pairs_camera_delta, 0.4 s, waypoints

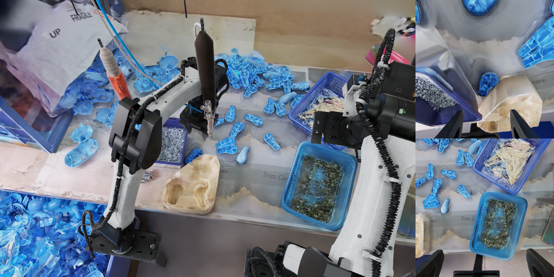R 295 -11 618, 9 6 99, 98 15 -9, 94. L -32 -15 868, -8 62 78, 89 39 -22, 53. Camera 851, -2 -49 -87

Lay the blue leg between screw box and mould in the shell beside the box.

L: position x=-3 y=+12 z=-6 rotation rx=-3.9 ry=-1.5 rz=+0.7 grip=-1
